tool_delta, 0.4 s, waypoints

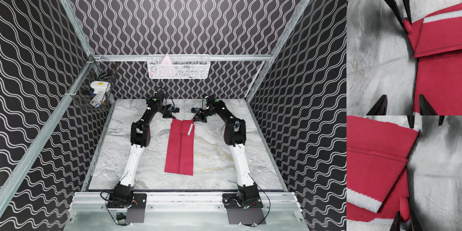R 154 873 650, -70 71 5, -2 -9 100, 12. L 12 846 674, 73 68 12, -19 36 -92, 38. Camera 895, 0 78 62, 100 0 0

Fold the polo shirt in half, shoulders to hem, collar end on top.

R500500500500500500488 L488512512498500498501
